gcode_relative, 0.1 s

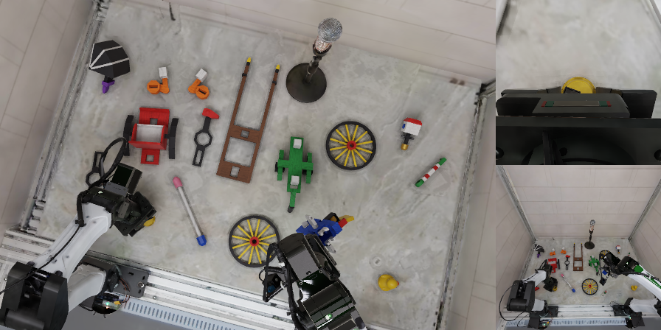R 218 -164 236, 42 -2 -91, -61 -74 -27, 32. L 169 254 15, -11 -23 -97, -87 49 -2, 41. Camera 236 -15 1139, 13 3 -99, 24 -97 0

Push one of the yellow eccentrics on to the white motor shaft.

T1 G91 G1 X0.0 Y0.0 Z0.0 A0.0 B0.0 C0.0 S18.9
T2 G91 G1 X-0.5 Y0.1 Z7.6 A0.0 B0.0 C0.0 S28.5
